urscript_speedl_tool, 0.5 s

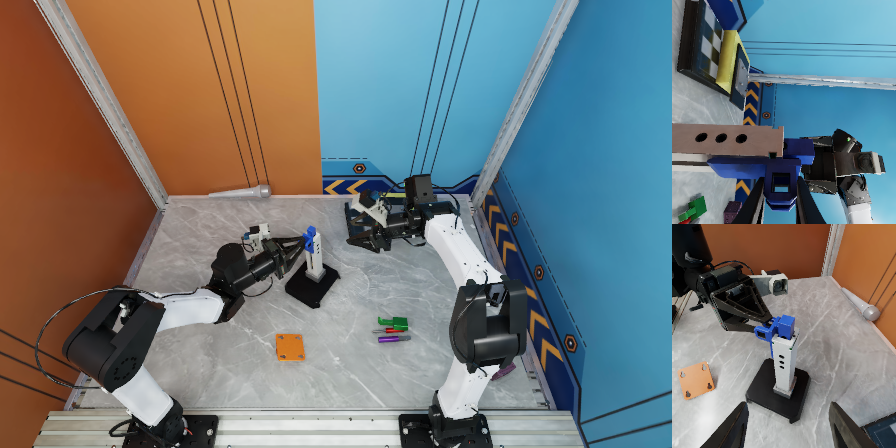R 41 643 516, -89 43 16, 18 0 98, 56. L -93 680 508, 79 2 61, 1 -100 2, 22. Camera 896, 0 77 64, 100 0 0

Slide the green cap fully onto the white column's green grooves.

speedl(in_tool([0.000, 0.000, 0.000, 0.00, 0.00, 0.00]), a=5) # right
rq_move(96) # right
speedl(in_tool([0.002, -0.003, 0.000, 0.00, 0.00, 0.00]), a=5) # left
rq_move(233) # left
